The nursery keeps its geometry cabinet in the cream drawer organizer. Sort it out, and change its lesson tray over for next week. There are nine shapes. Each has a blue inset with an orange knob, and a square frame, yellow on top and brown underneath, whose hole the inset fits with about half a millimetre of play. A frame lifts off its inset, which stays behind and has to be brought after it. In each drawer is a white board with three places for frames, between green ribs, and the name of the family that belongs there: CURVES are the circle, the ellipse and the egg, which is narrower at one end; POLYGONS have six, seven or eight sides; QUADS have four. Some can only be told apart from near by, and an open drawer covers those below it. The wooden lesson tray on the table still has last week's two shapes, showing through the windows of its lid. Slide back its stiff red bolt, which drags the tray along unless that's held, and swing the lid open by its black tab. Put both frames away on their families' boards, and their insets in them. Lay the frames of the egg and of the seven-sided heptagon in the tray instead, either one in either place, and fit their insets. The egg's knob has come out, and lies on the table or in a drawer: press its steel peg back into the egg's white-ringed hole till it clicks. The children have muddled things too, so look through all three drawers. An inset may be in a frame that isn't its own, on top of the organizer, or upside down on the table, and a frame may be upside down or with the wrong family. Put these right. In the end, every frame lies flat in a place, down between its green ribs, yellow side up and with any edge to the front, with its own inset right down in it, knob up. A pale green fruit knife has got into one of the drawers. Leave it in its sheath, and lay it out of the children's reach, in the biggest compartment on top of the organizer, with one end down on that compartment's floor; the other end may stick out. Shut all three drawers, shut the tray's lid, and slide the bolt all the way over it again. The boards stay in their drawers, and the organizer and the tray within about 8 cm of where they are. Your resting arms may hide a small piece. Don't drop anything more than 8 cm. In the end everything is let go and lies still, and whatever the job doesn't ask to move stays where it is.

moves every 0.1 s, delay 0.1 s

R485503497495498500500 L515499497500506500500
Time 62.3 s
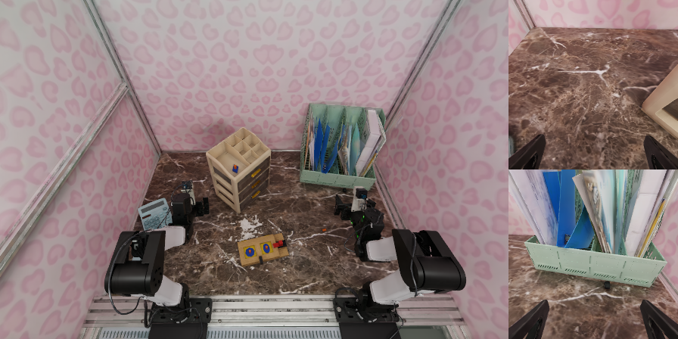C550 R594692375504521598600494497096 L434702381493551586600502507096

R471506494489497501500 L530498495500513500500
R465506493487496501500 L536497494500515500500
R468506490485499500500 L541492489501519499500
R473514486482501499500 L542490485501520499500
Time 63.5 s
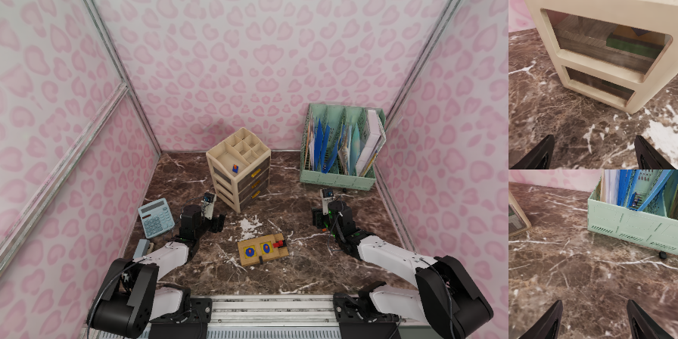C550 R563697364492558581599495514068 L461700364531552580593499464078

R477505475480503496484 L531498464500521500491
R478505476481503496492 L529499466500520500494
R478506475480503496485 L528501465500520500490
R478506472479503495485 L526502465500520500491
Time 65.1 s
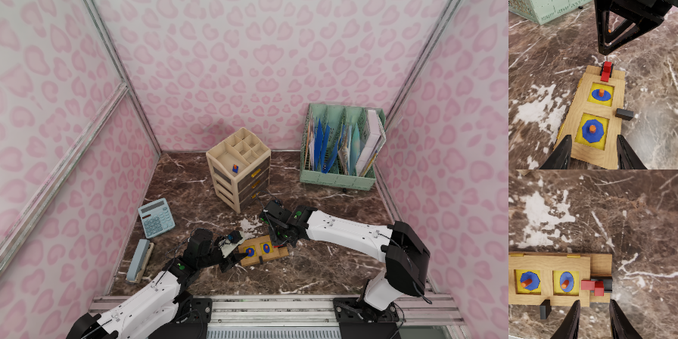C550 R521699336492596528597502523032 L490699323579551534540499408045

R505515495497502498500 L521492486502515498500
R504508497 L522493492503513498500
R504505497 L519491495504510497500
R504505497 L518490500506508496500
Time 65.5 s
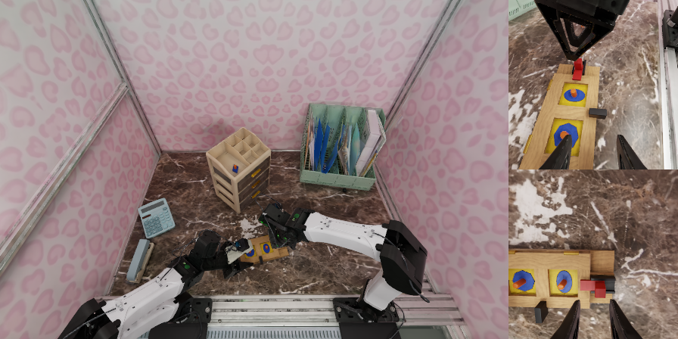C550 R521702335492596526598502522032 L495703317581554521527496404045

R505505496498501498500 L517488504507505494500
R505505497498501498500 L515489504506504495500
R504504497 L514492504505503495500
R503503498 L511494505505502495500
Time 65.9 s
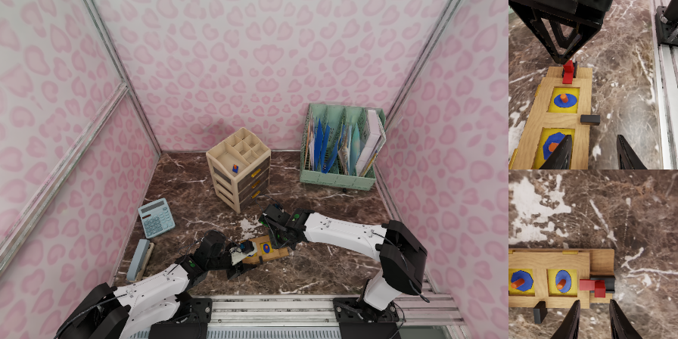C550 R521703334493596525598502521032 L498704316582554518523497403045

R503502498 L511495506505501496500
R503502499 L509499504504501497500
R502501499 L509500504503500497500
L508501504503500497500
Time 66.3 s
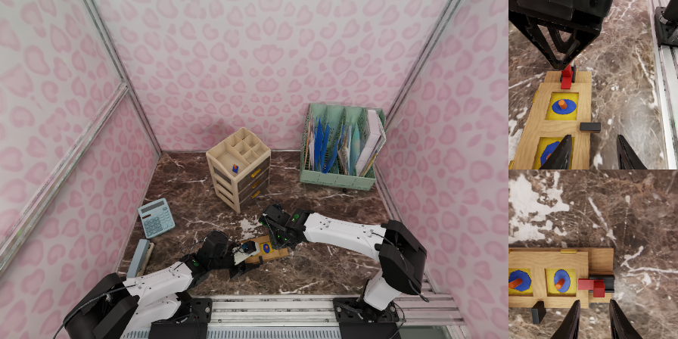C550 R522703334493597525598501521032 L500705317583552517521499402045

L507498504503500497500
L505495504503500496500
L504492503503500496500
L503494502502500497500
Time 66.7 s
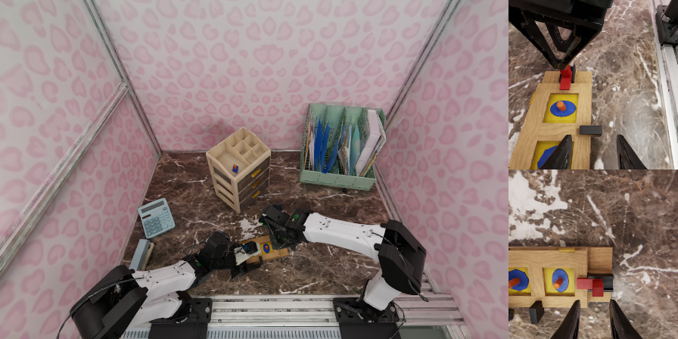C550 R522704334494597524598501521032 L501706317584552518521499402045

L503495502
L503495502
L502496501
L502498500
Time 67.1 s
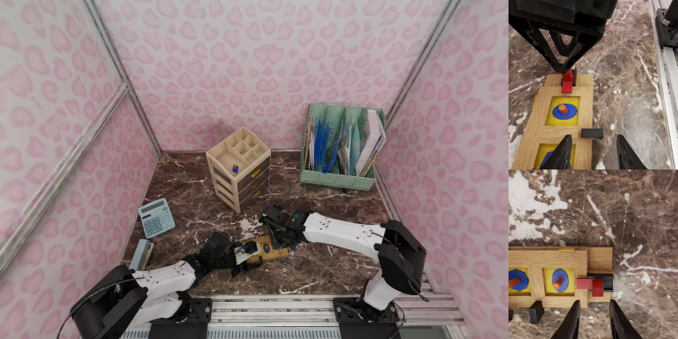C550 R522704334494597524598501521032 L501705318584550518521500402045

hold
hold
hold
hold
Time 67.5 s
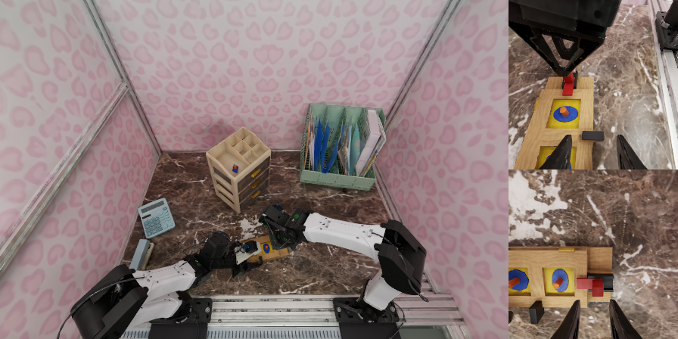C550 R522704334494597524598501521032 L502704318585549519521500402045

hold
R502505503500500499500 L502502501
R504512505 L504503502
R504517505 L507504503
R503520504 L509501505500499500500
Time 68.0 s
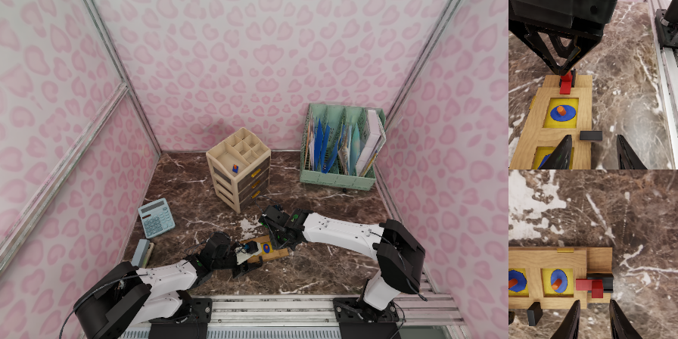C550 R522705334495597524598500521032 L502706318585551517520499402045

R500517503 L510500507
R497514503 L510499509
R496510504 L509500511503498498500
R497509504 L507502511503498498500
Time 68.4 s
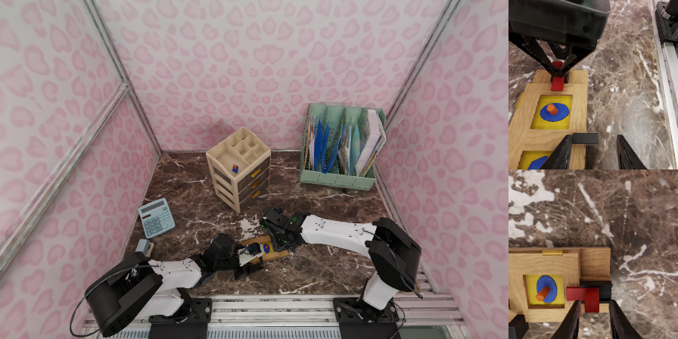C550 R524710334496597523598499521032 L504709317584553515520497402045

R498508503 L506501510504499497500
R498507502 L505501508504499497500
R499505502 L504500507504499497500
R499503502 L502501505503499498500
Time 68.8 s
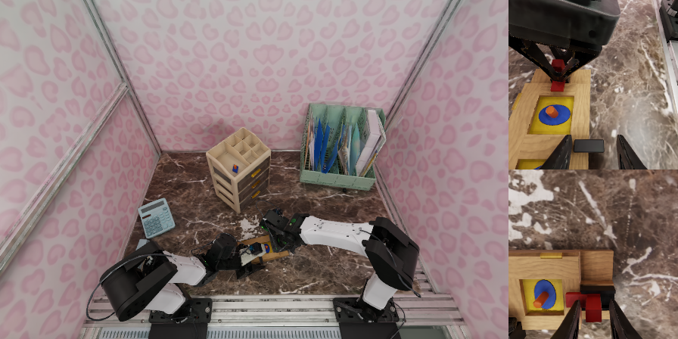C550 R523712334496597524598499521032 L505712318584552516520497402045

R499502502 L501501504
R500501502 L501501504
R500500502500499500489 L500501503
R500499501500499499489 L500501502
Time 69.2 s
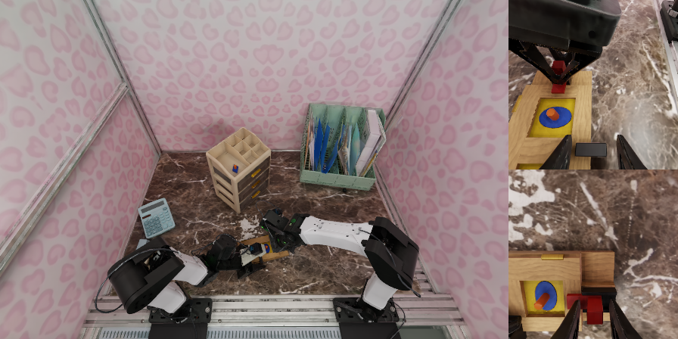C550 R523712334495597524598500521032 L506713319585551517520499402045

R500499501500499499479 L499500502
R500499501500500499485 L499500502
R500498501500500500493 L499499502500499501490
R500498501500500500493 L499498502500499501490
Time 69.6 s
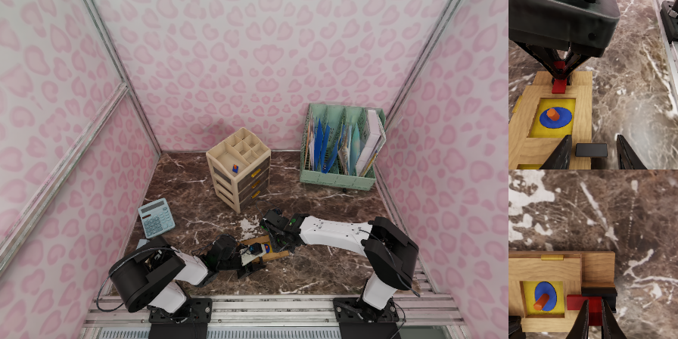C550 R523713334495597524598500521014 L506713319585550517520499402042

R503498502500500500493 L499498501500499501479
R507498502 L499499501500499500484
R510499503 L500499502500499500491
R514499504 L500499500500500500494
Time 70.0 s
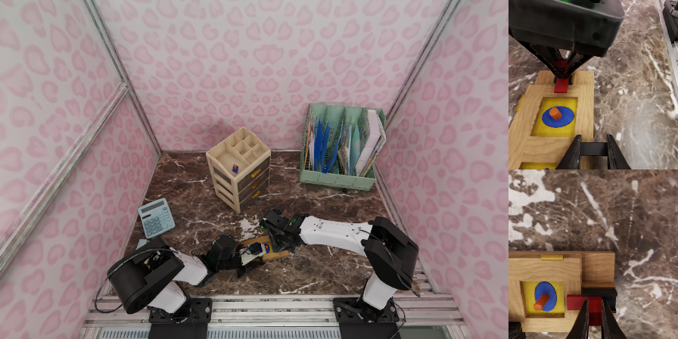C550 R523713334495597524598500522014 L505713319584550518522499402026

R518499504 L500499500500500500494
R519499505 L500499500500500500494
R515499504501498500490 L503499499500498500504
R511499504501495500490 L505499498500495500500
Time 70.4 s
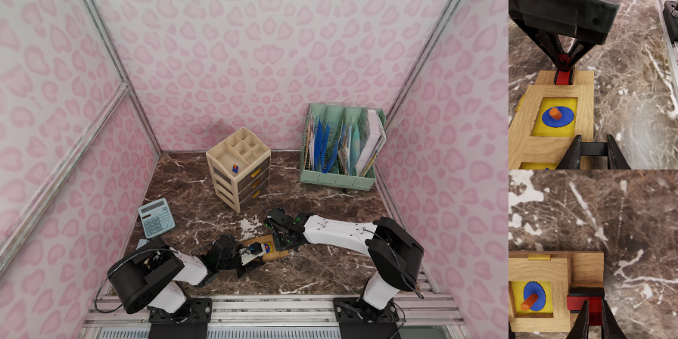C550 R526713335495597523598500522014 L506713319584550518522499402026

R509499504501492500490 L508499496500492500500
R509499504501490499490 L509499496500490500500
R508499505501488499490 L510499495500488500500
R508499506501487500490 L510500495500487500500
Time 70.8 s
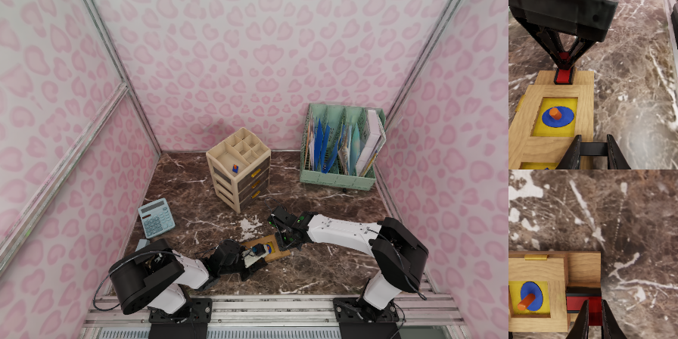C550 R528713336493597522596500530014 L508712318582551525529499404026

R507499506502486500490 L510500496501486500500
R506499507502486500490 L511500496501485500500
R506499507502486500490 L511500497501485500500
R505499507502487500490 L510500498501486500500
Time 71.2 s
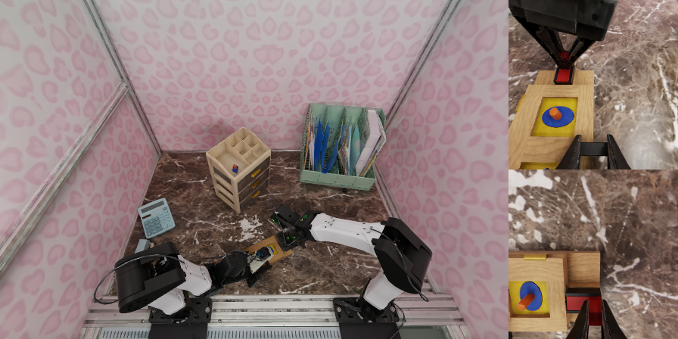C550 R529712336490597520590500543014 L512712316578551536543498410026

R505499506503490501490 L507501500502489500500
R504499506503491501490 L506501500502490500500
R504499506503491501490 L506501500502490500500
R503499506502492501490 L505500501501491500500
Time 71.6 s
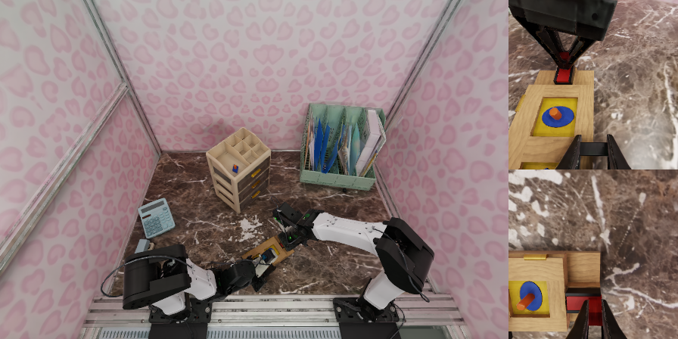C550 R530713337488597519585500552014 L515712314574551544552499415026

R503499506502492501490 L504500501501491501500
R503499506502492501490 L505500500501491501500
R503499505502494501490 L503501500501493501500
R503499505502496501490 L501501501501496501500
